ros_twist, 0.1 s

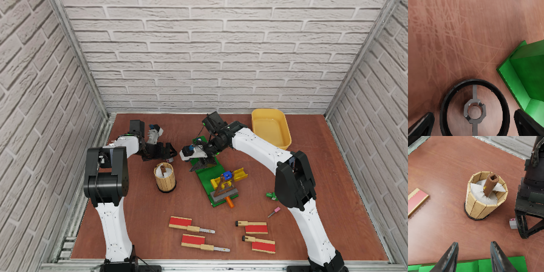R 357 119 135, -18 72 -67, 91 38 16, 41. L 465 235 47, 35 -52 -78, -22 -86 47, 92. Camera -131 70 901, 63 0 -77, 0 -100 0

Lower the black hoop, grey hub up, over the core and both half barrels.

right_twist: {linear: {x: 0.000, y: 0.000, z: 0.000}, angular: {x: 0.00, y: 0.00, z: 0.00}}
right_gripper: {position: 0.042}
left_twist: {linear: {x: 0.005, y: -0.005, z: -0.004}, angular: {x: 0.00, y: 0.00, z: 0.00}}
left_gripper: {position: 0.092}
